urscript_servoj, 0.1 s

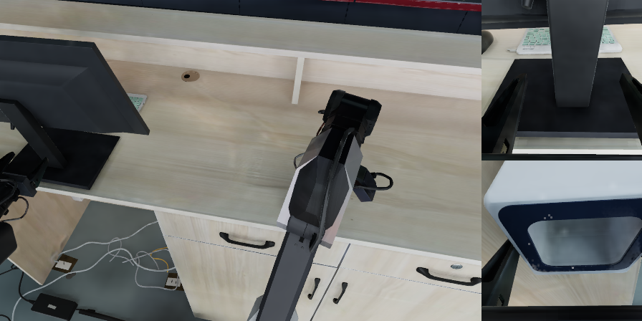R joints -25 123 -116 83 7 92, 318 -472 51, 8 14 -99, -89 45 -1, 95. L joints -36 104 -24 -75 25 0, 370 160 101, 98 -18 -3, -19 -98 -2, 78. Camera -124 -321 690, 64 1 -77, 0 -100 -1
servoj([-0.4360, 2.1543, -2.0261, 1.4557, 0.1306, 1.6001]) # right
rq_move(26) # right
servoj([-0.6198, 1.8225, -0.4153, -1.3039, 0.4326, -0.0017]) # left
rq_move(67) # left

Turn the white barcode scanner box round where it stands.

servoj([-0.4636, 2.1968, -2.0820, 1.4407, 0.1799, 1.7426]) # right
rq_move(33) # right
rq_move(65) # left
